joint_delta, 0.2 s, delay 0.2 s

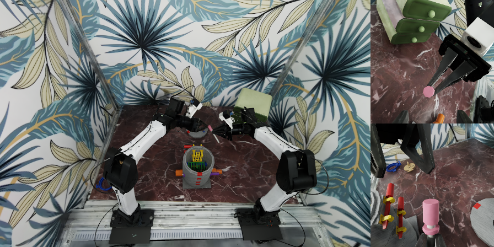R joints 7 97 72 -27 -65 -36, 371 -107 217, 14 93 -34, 95 -22 -23, 7. L joints -30 104 93 -27 41 -9, 372 -35 268, 17 -87 -47, -72 -43 54, 47. Camera -99 68 890, 61 -2 -79, -1 -100 2

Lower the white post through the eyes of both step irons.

R501502510520496506493 L497504501521490496501
